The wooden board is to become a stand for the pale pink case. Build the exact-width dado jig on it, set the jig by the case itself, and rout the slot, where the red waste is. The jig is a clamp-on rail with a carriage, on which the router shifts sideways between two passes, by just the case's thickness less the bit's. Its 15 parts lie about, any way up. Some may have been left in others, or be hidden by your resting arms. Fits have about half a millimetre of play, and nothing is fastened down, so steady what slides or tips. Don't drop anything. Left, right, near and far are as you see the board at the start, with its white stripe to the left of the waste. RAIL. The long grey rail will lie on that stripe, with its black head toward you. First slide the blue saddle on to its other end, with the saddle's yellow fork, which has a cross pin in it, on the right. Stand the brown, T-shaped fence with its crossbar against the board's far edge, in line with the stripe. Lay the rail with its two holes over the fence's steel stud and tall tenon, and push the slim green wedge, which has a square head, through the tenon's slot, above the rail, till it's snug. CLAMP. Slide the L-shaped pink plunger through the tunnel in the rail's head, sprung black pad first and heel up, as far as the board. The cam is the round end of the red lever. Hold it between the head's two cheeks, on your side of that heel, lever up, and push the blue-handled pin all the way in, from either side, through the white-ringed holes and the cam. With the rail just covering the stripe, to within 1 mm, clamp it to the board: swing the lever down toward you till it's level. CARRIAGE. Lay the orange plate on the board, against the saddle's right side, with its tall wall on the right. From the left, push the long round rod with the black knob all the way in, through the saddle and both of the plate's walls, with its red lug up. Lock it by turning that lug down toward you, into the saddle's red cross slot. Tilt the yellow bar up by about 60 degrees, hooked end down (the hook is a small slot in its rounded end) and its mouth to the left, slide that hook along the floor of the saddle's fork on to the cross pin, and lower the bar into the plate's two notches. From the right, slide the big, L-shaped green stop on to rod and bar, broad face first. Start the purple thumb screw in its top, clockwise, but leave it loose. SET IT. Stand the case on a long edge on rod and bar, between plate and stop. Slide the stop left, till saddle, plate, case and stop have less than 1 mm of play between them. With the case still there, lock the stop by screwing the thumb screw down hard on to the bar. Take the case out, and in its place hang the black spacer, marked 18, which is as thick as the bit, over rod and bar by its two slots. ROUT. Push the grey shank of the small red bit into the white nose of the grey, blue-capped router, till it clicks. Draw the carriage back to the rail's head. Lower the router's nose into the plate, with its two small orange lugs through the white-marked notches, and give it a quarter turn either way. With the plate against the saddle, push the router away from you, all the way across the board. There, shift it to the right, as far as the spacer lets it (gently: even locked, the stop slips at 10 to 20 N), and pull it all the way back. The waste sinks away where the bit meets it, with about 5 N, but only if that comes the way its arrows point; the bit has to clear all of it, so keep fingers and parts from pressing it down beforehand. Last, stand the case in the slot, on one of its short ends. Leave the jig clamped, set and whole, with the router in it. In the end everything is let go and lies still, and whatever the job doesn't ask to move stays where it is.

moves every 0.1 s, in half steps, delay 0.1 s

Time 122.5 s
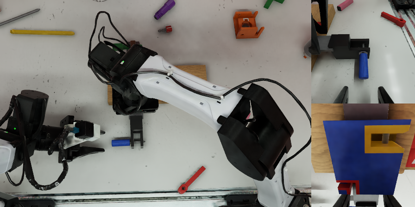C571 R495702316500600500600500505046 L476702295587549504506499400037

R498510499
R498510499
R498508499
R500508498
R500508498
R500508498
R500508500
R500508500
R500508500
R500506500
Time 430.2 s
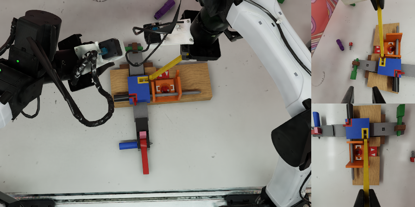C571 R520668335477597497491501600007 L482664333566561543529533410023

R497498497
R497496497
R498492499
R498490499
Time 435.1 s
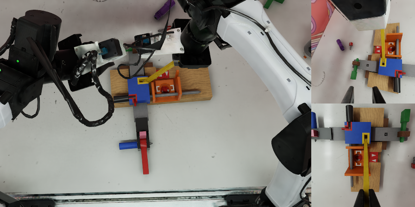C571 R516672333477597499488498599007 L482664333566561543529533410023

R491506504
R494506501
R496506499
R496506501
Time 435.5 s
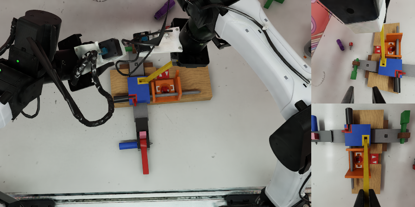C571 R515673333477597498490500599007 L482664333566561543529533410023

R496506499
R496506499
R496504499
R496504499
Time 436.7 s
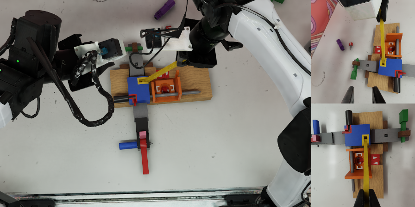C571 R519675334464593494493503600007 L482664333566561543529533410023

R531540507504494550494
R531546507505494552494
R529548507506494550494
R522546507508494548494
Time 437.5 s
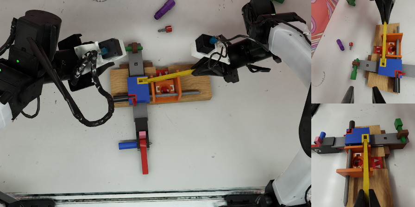C571 R528688335422562491493506600007 L482664333566561543529533410023

R508544506509496543494
R505544505509498543494
R505542503509498543494
R507526502511498526494
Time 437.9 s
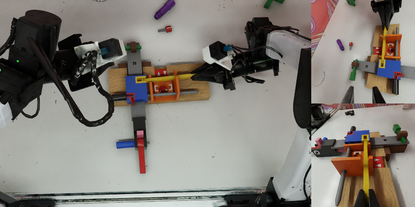C571 R529698335407535490491506599007 L482664333566561543529533410023

R507508502513498511494
R507504502511496495494
R507504502508498492494
R509504502504498493494
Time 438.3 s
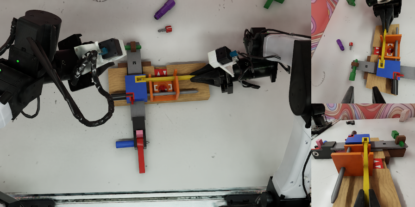C571 R529699336404525491491502600007 L482664333566561543529533410023

R509504502504498493494
R507504502504498493494
R506504501500498492494
R506504499500498492494
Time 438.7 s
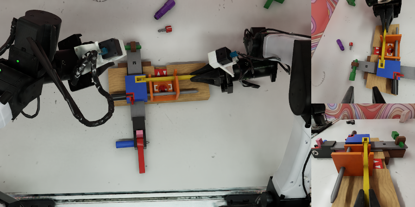C571 R529699336404525491491500600007 L482664333566561543529533410023

R506504499501500494494
R503504495
R503504495
R503504495
R501502498
R500500500500498500494
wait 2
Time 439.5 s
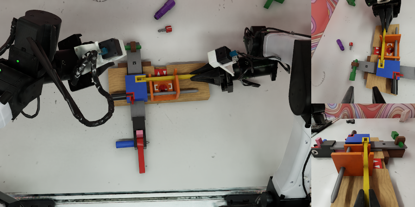C571 R529699336404526491490499600007 L482664333566561543529533410023

R500500500500500500517
R500502500498500500517
R500500500498500500514
R496494501497502505500
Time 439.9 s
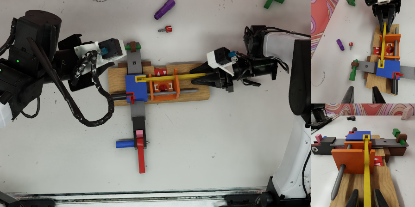C571 R529700336405529490489499599023 L482664333566561543529533410023

R496492501498502507500
R497492503498502507500
R511488503498502507500
R526484506498502507500
R545478506483508504500
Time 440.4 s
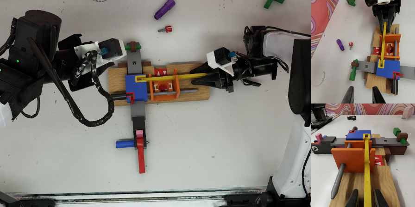C571 R530700336405529490489499599023 L482664333566561543529533410023

R556474503467512502500
R544460493466508496540
R528446487471502491540
R522462490468498471527
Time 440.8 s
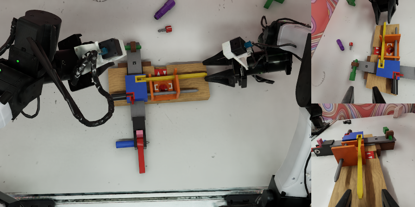C571 R538697340404527493496509600052 L482664333566561543529533410023

R529476499464500453506
R542496521461510433500
R552514535459522417500
R564528550462540411500
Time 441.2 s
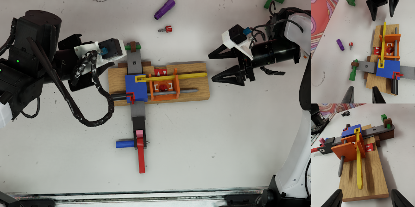C571 R542696342411544488500526597067 L482664333566561543529533410023

R572536567467554409500
R578530584479568413500
R584520599488580417500
R586504609500590424500
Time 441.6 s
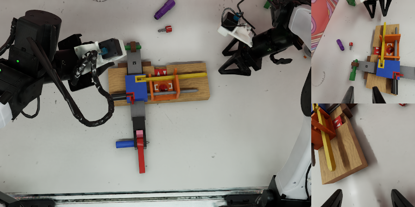C571 R551703349434575493534537586067 L482664333566561543529533410023

R590488616510596432500
R591472620523602441500
R593460626530606447500
R593444626540608455500
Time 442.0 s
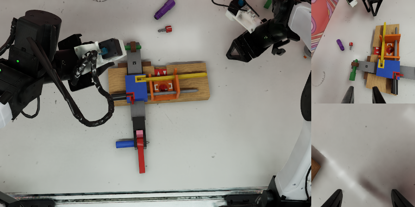C571 R563707362464592512576522562067 L482664333566561543529533410023

R592436624546610462500
R592424622554610470500
R593414619560610477500
R598406616568608483500
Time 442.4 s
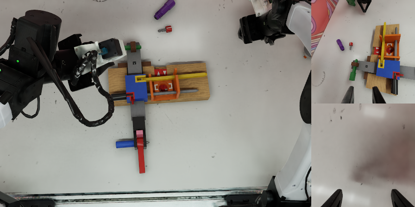C571 R576706375494594533598500519067 L482664333566561543529533410023

R602400615573608488500
R606410620574596492500
R611424623571584495500
R584442597555558497500
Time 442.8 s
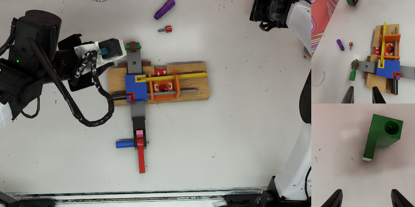C571 R588699388519584551596495474067 L482664333566561543529533410023

R560460561538538497500
R535462535528524495500
R522458530523516494500
R517460529521512495500
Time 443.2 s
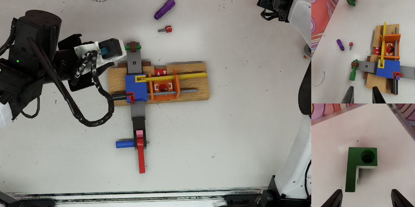C571 R595698395528578556591498458067 L482664333566561543529533410023

R517462527521510495500
R513464526519508495500
R509470520516504496500
R505478513510502498500
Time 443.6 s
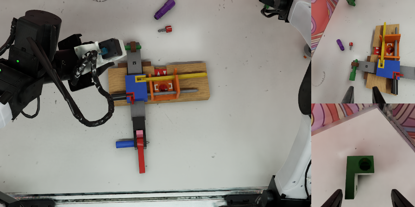C571 R597695397531574560589499454067 L482664333566561543529533410023

R502486508
R499490502
R498494500
R500496498
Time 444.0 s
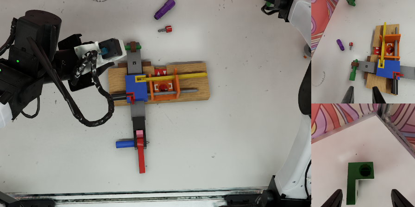C571 R597693399533572562588500453067 L482664333566561543529533410023

hold
R498496499
R498498499
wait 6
R500508510
R501520522498496500500
R502530534
R503552536496494501500
R502574526490494500500
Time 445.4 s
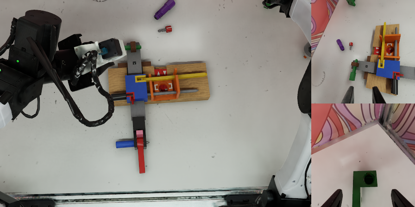C571 R597690403532569565589502454067 L482664333566561543529533410023

R503570514490494500500
R505556513492496500500
R507544513496496499500
R508542517
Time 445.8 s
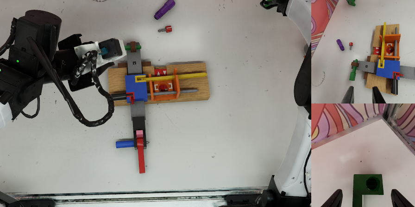C571 R598695405531571564589501455067 L482664333566561543529533410023

R510550514494498499500
R510554514494498499500
R510554514494498499500
R506550509494498499500
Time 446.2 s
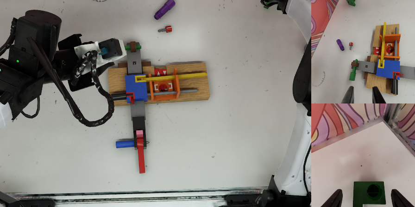C571 R599697408531570564589501455067 L482664333566561543529533410023

R505544505494498499500
R503540503
R502538501
R502538501
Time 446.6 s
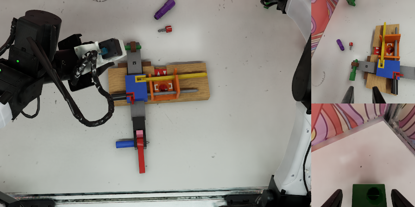C571 R599697408531570564589501455068 L482664333566561543529533410023

R502540500494498501500
R502536500
R502522501
R500506502
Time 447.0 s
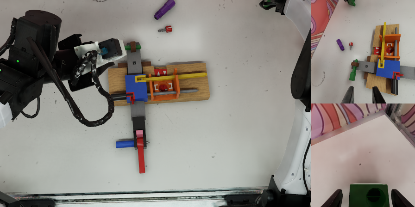C571 R599702408531572562590500456068 L482664333566561543529533410023

R501496504
R499494502
R499496502
hold
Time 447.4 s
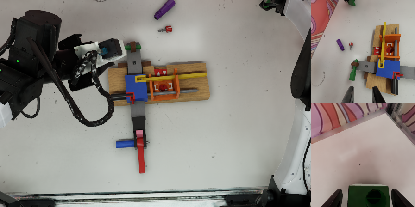C571 R599703408530572562590500456068 L482664333566561543529533410023

hold
hold
R500498500500500500460
R500498500500500500460
R500498500500500500460
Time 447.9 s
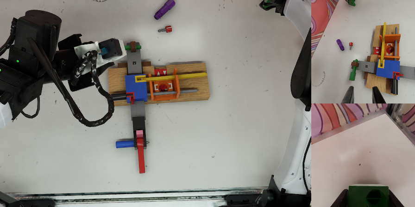C571 R599703408530572562590500456047 L482664333566561543529533410023

R500498500500500500460
R500498500500500500460
R500498500500500500460
hold
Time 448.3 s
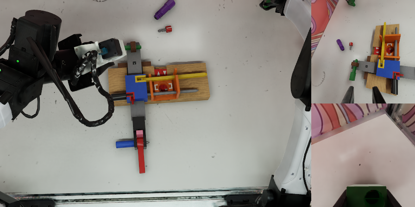C571 R599703409530572563590501456045 L482664333566561543529533410023

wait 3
R500486498
R500474498
R483456480500496500490
R468440463502494500490
R443436419502484500490
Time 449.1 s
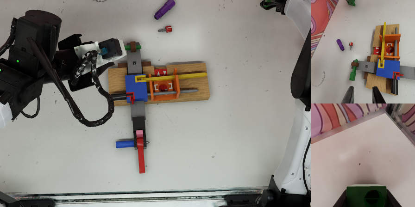C571 R599702407530573561590500456045 L482664333566561543529533410023

R423430387504476499490
R403434373508466498490
R399442381514462499490
R402458384515460501490
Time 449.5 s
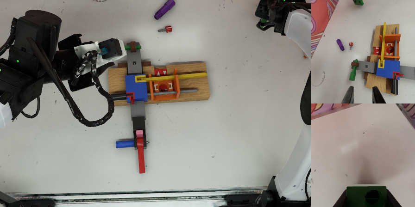C571 R589698387523576561594498466045 L482664333566561543529533410023

R404470386515462501490
R405476389513462501490
R406478393513464501490
R412480402513466501490
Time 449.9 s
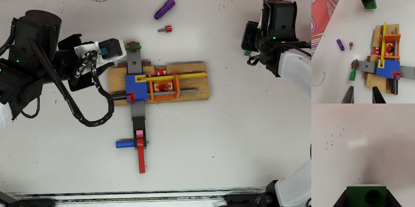C571 R574696367510576565599499485045 L482664333566561543529533410023

R419484407511470501490
R429488419511476501490
R434492426509480502490
R446494439507484502490
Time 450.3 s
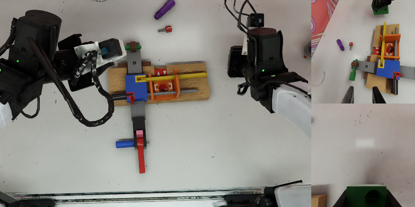C571 R561695351499574567600500501045 L482664333566561543529533410023

R456496447506490501490
R470496460506496501490
R477498466
R487498474
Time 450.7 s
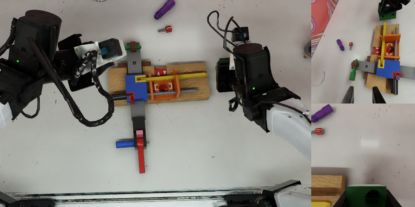C571 R553695344493573568599500510045 L482664333566561543529533410023

R490498478504506501490
R490500478502506501490
R487500479502506501490
R493502481502506501490
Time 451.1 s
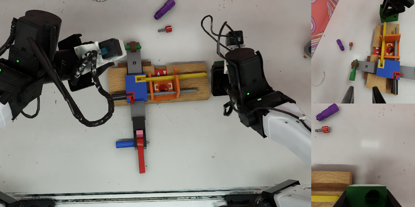C571 R549695342493572568599500511045 L482664333566561543529533410023

R502502483502506501490
R509502485502506500490
R509500487
R508498490
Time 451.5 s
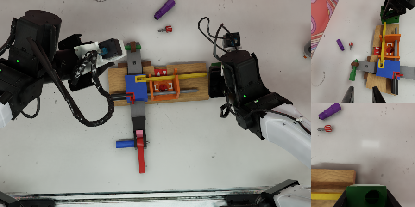C571 R548695341493573568599500511045 L482664333566561543529533410023

R507500488
R506500490
R503500495
hold
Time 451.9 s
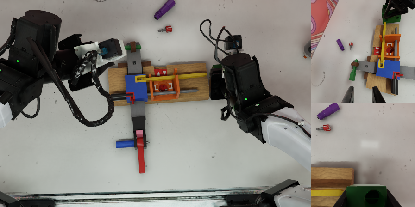C571 R549695340494572569600500509045 L482664333566561543529533410023

hold
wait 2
R494500501
R491500504499498502490
R489500505
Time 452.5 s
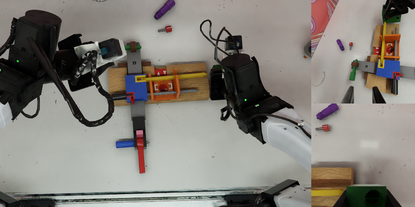C571 R548695340494572569600500509045 L482664333566561543529533410023

R487500507
R487500507
R490498509
R494498510
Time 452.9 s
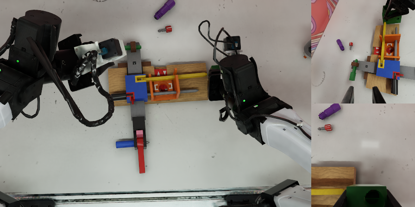C571 R547695339493572569600500509045 L482664333566561543529533410023

R494500510
R494498510
R494498510
R494498510
R497500505
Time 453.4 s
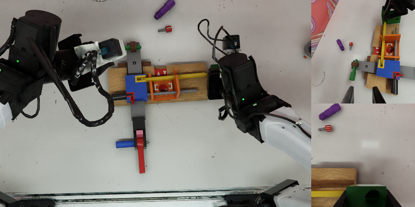C571 R547695340493572569600500509045 L482664333566561543529533410023

hold
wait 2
R498502499498498500490
R498504499
R493504498
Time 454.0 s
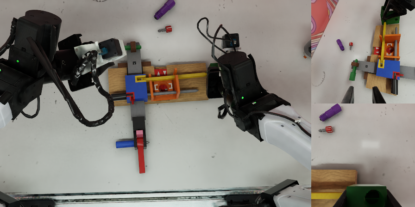C571 R547695341493572569600501509045 L482664333566561543529533410023

R489502499
R483500498500498502490
R479498499
R484498500
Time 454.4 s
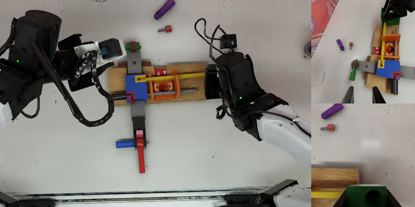C571 R545695340492573568599501510045 L482664333566561543529533410023

R484496502
R486498501
R485498499
R494498499
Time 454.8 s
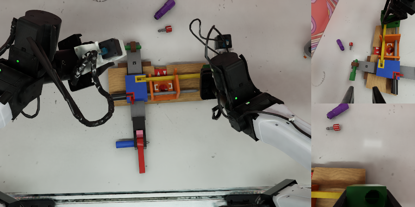C571 R542695340490573568599502512045 L482664333566561543529533410023

hold
R502498501
R502498501
R502498501
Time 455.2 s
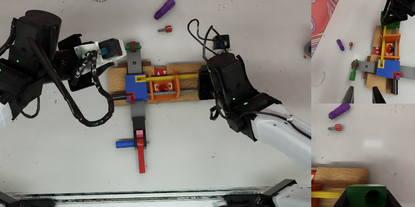C571 R541695340490573568599503511045 L482664333566561543529533410023

R502498501
R502498501
hold
hold
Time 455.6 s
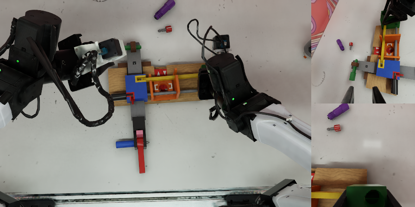C571 R541695340492572569599502510045 L482664333566561543529533410023

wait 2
R496500499
R489500499
R485500498
R483500498
